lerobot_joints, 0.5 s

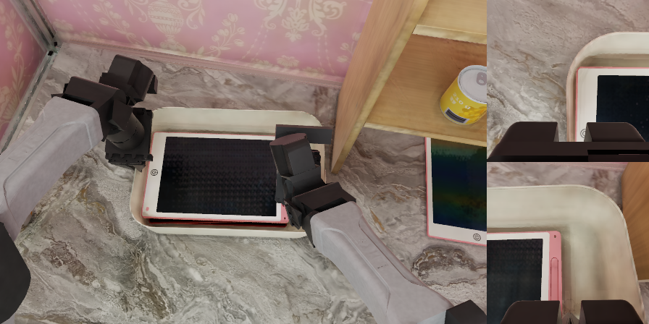R joints 32 130 96 -19 16 19, 474 -48 25, 64 8 -77, 14 -99 1, 0. L joints -7 126 107 -58 -5 -16, 439 251 65, 24 6 -97, 16 -99 -2, 3. Camera 165 -6 775, 42 8 -91, 19 -98 1
{"right_j1.pos": 32.2, "right_j2.pos": 129.8, "right_j3.pos": 96.2, "right_j4.pos": -19.3, "right_j5.pos": 15.7, "right_j6.pos": 18.6, "right_grip.pos": 0, "left_j1.pos": -7.5, "left_j2.pos": 126.4, "left_j3.pos": 107.2, "left_j4.pos": -57.5, "left_j5.pos": -5.4, "left_j6.pos": -16.2, "left_grip.pos": 4}

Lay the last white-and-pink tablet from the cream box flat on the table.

{"right_j1.pos": 31.7, "right_j2.pos": 124.3, "right_j3.pos": 89.2, "right_j4.pos": -11.4, "right_j5.pos": 9.5, "right_j6.pos": 23.0, "right_grip.pos": 0, "left_j1.pos": -7.5, "left_j2.pos": 126.5, "left_j3.pos": 107.3, "left_j4.pos": -57.6, "left_j5.pos": -4.4, "left_j6.pos": -16.4, "left_grip.pos": 0}
